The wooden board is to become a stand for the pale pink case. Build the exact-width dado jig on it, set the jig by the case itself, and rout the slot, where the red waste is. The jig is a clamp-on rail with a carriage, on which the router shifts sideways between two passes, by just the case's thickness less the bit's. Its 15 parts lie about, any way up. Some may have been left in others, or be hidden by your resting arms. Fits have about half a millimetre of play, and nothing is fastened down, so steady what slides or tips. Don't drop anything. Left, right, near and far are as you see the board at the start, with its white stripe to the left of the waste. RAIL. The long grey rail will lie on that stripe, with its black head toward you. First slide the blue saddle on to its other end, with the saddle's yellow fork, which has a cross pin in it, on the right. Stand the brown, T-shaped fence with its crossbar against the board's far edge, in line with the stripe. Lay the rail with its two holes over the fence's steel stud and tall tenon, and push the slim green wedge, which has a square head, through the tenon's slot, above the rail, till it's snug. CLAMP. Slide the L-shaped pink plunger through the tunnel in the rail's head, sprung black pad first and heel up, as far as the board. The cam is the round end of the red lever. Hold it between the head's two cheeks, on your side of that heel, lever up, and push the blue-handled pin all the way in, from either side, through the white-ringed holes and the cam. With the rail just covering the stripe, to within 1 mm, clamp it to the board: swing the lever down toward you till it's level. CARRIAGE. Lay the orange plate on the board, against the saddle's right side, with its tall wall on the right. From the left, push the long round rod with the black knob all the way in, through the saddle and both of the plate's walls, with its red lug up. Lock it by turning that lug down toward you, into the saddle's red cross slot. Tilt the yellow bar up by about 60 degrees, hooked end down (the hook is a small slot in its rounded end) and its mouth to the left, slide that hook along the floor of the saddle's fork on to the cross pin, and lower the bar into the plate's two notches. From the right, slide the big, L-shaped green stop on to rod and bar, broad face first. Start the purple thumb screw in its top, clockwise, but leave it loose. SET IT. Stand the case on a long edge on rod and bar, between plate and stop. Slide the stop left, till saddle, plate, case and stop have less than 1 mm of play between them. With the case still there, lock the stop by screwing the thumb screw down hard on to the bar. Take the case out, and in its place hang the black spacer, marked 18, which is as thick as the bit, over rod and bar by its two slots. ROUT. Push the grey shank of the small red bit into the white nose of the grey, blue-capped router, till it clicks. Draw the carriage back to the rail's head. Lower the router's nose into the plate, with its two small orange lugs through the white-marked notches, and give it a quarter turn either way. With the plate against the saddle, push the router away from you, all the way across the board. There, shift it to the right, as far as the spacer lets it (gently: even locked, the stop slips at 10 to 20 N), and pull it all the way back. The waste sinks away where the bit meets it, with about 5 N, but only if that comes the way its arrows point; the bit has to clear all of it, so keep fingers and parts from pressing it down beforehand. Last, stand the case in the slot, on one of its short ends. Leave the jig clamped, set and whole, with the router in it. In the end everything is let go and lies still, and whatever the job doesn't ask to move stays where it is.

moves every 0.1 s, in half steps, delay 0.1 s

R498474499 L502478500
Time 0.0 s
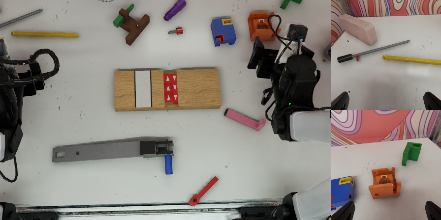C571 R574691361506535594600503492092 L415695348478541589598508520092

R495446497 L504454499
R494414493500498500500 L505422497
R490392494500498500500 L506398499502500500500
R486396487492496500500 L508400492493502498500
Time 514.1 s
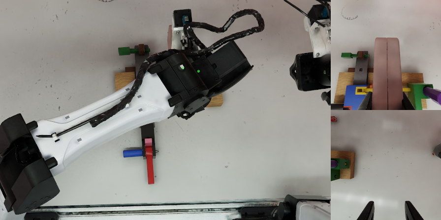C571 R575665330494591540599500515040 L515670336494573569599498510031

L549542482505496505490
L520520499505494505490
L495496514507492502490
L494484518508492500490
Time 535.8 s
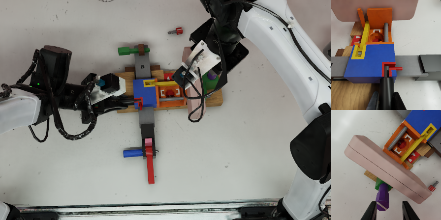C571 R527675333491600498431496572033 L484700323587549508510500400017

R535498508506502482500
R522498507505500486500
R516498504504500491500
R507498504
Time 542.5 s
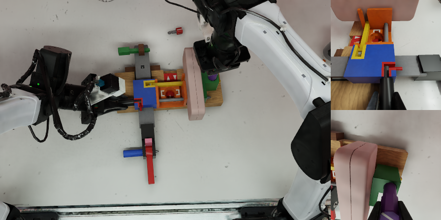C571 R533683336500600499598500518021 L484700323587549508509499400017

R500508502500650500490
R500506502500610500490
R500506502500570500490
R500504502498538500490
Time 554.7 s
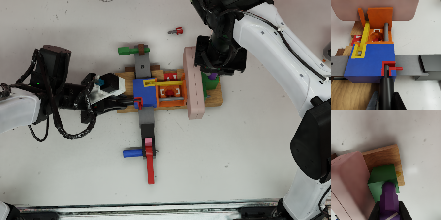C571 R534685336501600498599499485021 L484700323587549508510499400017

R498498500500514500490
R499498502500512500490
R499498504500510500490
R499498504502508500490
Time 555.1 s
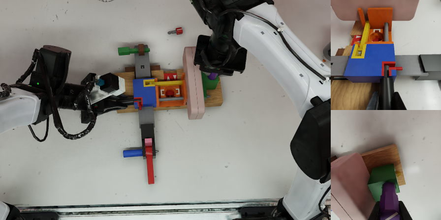C571 R534685336501600498598499481021 L484700323587549508510499400017

R499498504
R499498504
R501498504
R501498504
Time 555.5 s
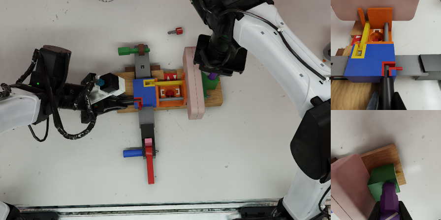C571 R534685336501600498597499478021 L484700323587549508510499400017

R499498504
R499498504
R501498504502506500490
R501498504502514500490
R501500504500524500490
R501500504500530500490
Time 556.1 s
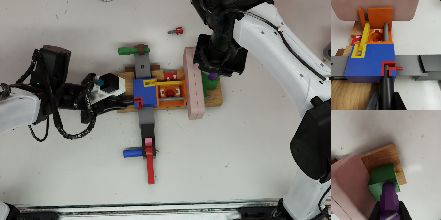C571 R534685336501600498597499475021 L484700323587549508510499400017

R500500502500524500490
R499500502502516500490
R499500504502508500490
hold
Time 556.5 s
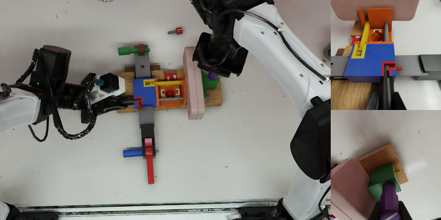C571 R534685336500600498594499465021 L484700323587549508510499400017

hold
hold
R500500502500508500490
R500500502500516500490
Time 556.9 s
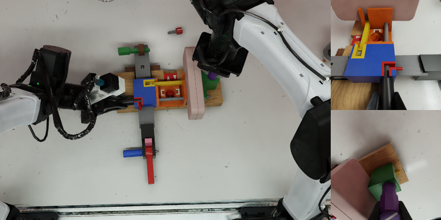C571 R534685336500600498593499463021 L484700323587549508510499400017

R500500502500524500490
R500500500500530500490
R500500502500524500490
R500500502500516500490
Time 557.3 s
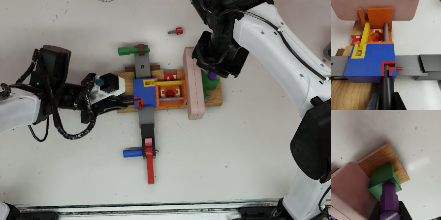C571 R534685336500600498589499454021 L484700323587549508510499400017

R500500502500508500490
hold
hold
hold
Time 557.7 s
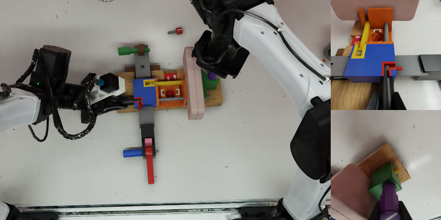C571 R534685336500600498587499450021 L484700323587549508510499400017

R500500502500508500490
R500500502500516500490
R500502502500526500490
R500502502500532500490
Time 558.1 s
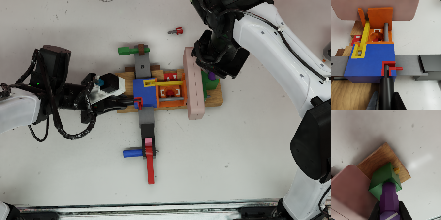C571 R534685336500600498585499447021 L484700323587549508510500400017

R500502502500526500490
R500502502500518500490
R500502502500510500490
hold
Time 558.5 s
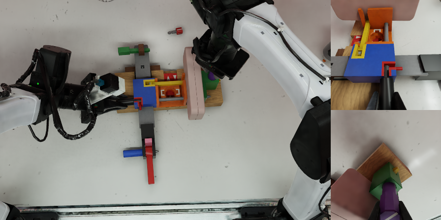C571 R534685335499600498578499438021 L484700323587549508510500400017

hold
R502502501500508500490
R502502500500516500490
R502502500500524500490
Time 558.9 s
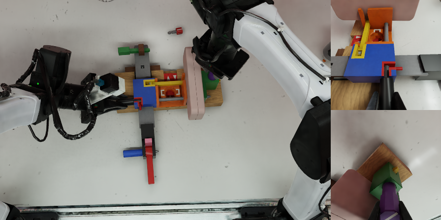C571 R534685335499600498577499436021 L484700323587549508510500400017

R502502500500532500490
R502502500500528500490
R502502500500520500490
R502502500500514500490
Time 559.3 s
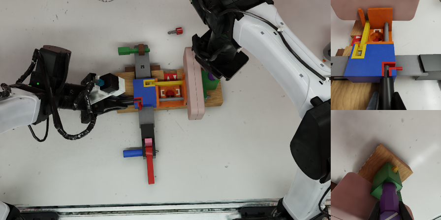C571 R534685335499600498570499429021 L484700323587549508510500400017

R502502500500510500490
R504502499500508498490
R504502499500506498490
hold
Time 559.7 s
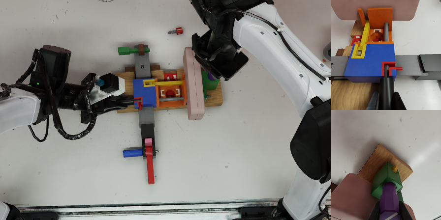C571 R534685335499600498568499427021 L484700323587549508510500400017

hold
hold
hold
hold
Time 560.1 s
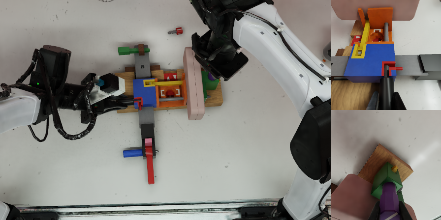C571 R534685335499600498567499426021 L484700323587549508510500400017

hold
hold
R502502501500516500490
R502502501500532500490
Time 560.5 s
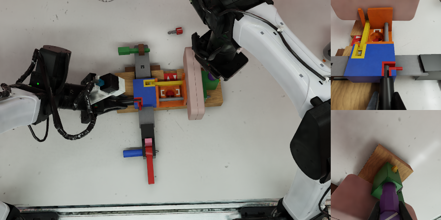C571 R534685335499600498566499425021 L484700323587549508510500400017

R502502501500530500490
R502502500500522500490
R504502499500516500490
R504502499500510500490
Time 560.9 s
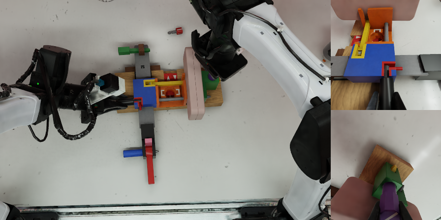C571 R534685335499600498559499419021 L484700323587549508509500400017

R504502499500508500490
R504502499500506500490
hold
hold
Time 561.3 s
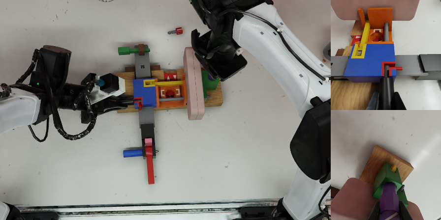C571 R534685335499600499557499418021 L484700323587549508509500400017

hold
hold
hold
hold
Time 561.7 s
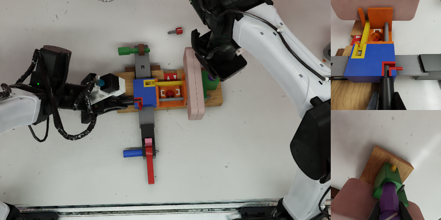C571 R534685335499600499556499417021 L484700323587549508510500400017

R502500500498516499490
R502500500498532499490
R502500500498530499490
R500500502500524500490
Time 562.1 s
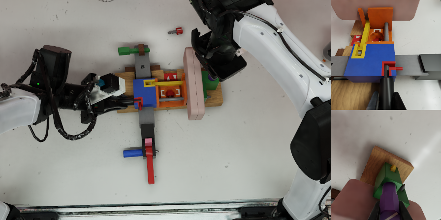C571 R534685335499600499553500415021 L484700323587549508510500400017

R500500502500518500490
R502500501500512500490
R502500501500510500490
R502500500498510500490
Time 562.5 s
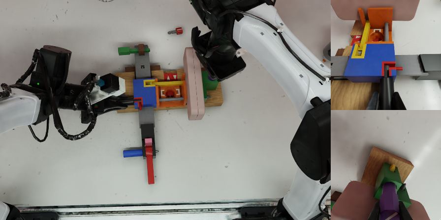C571 R534685335499600499548500412021 L484700323587549508510500400016

R502500500498514500490
R502500500500516500490
R500500502500512500490
R500500502500508500490
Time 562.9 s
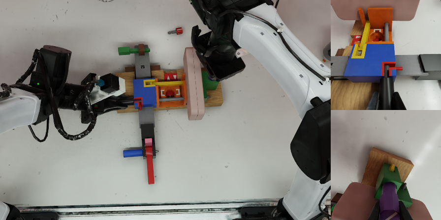C571 R534685335499600499543500410021 L484700323587549508510500400016

hold
hold
hold
R500500500500514500490
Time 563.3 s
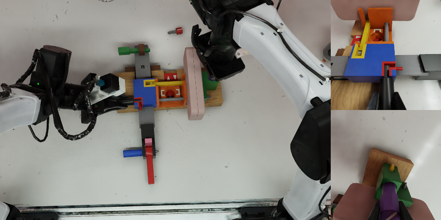C571 R534685335499600499541500409022 L484700323587549508510500400016

R500500502500528500490
R500500500500526500490
R502500500498518500490
R502500500498508500490
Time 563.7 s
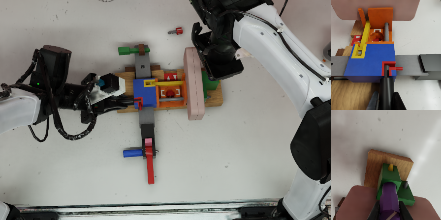C571 R534685335499600499531500405022 L484700323587549508510500400016

hold
hold
R502500500498512500490
R502502500498526500490
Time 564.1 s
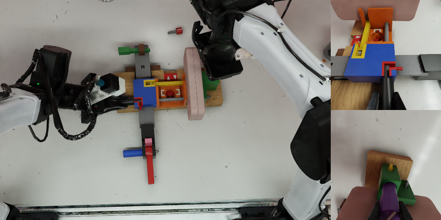C571 R534685335498600499528500404022 L484700323587549508510500400016

R502502500500524500490
R502502500500516498490
R502502500500506498490
hold
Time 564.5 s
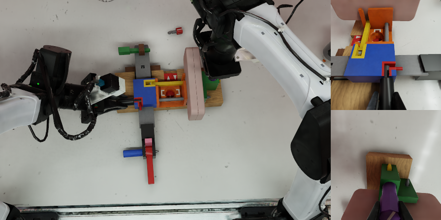C571 R534685335498600500516500401022 L484700323587549508510500400016

hold
R501502498500494498490
R501502498500506498490
R501502498500520498490
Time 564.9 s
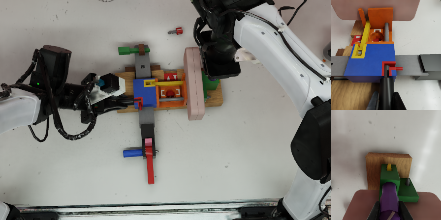C571 R534685335498600500514500401022 L484700323587549508510500400016

R501502498500520498490
R501502498500514498490
R501502498500508498490
hold
